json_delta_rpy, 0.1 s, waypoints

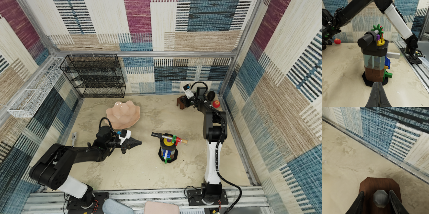R 618 -246 88, 69 52 -50, 61 -79 1, 38. L 238 41 155, -1 -100 -7, -100 1 -1, 0. Camera -132 -73 893, 64 -1 -77, -3 -100 -1

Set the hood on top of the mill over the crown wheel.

{"right": {"position": {"x": 3.4, "y": -3.9, "z": -2.8}, "rotation": {"roll": 0.0, "pitch": 0.5, "yaw": -1.6}}, "left": {"position": {"x": 0.2, "y": 0.0, "z": 0.0}, "rotation": {"roll": -0.5, "pitch": 0.5, "yaw": -0.2}}}
